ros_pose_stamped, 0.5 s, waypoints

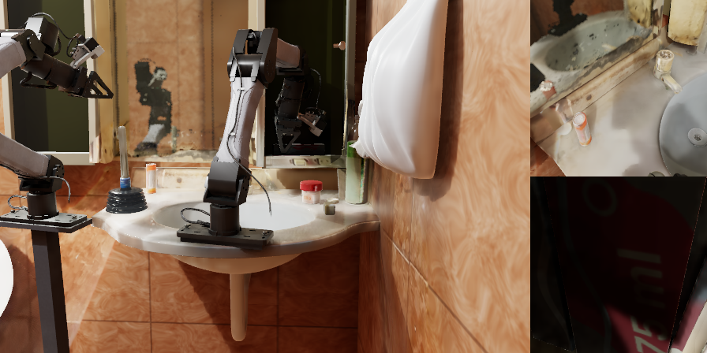R 425 -255 154, 19 22 -96, -90 -36 -26, 64. L 166 157 303, 77 -48 -43, -53 -85 -1, 59. Camera -885 -560 331, 95 26 -20, 26 -96 0
right_pose: {position: {x: 0.4248, y: -0.2555, z: 0.1545}, orientation: {x: -0.824, y: 0.548, z: -0.020, w: 0.144}}
right_gripper: {position: 0.0641}
left_pose: {position: {x: 0.1659, y: 0.1572, z: 0.3034}, orientation: {x: 0.812, y: -0.238, z: 0.514, w: 0.143}}
left_gripper: {position: 0.0590}

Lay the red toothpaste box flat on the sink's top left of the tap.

right_pose: {position: {x: 0.4199, y: -0.2552, z: 0.1511}, orientation: {x: -0.823, y: 0.551, z: -0.016, w: 0.141}}
right_gripper: {position: 0.0654}
left_pose: {position: {x: 0.1659, y: 0.1572, z: 0.3036}, orientation: {x: 0.812, y: -0.238, z: 0.514, w: 0.143}}
left_gripper: {position: 0.0598}
